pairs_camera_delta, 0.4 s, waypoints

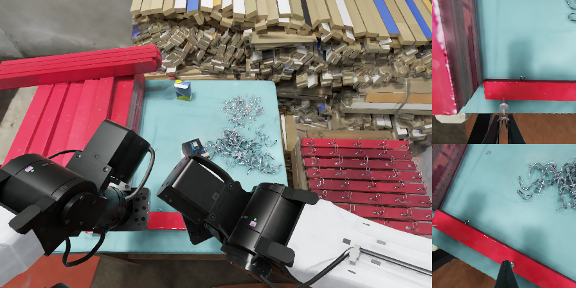R -23 110 479, -28 8 96, 90 -32 29, 0. L -155 125 476, -1 31 95, 100 0 0, 11. Camera 569, 0 -48 -88

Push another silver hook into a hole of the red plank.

R: position x=-37 y=+32 z=+31 rotation rx=+7.5 ry=-9.0 rz=+7.3 | L: position x=-1 y=+7 z=+4 rotation rx=-2.0 ry=+0.5 rz=+1.1 grip=-11
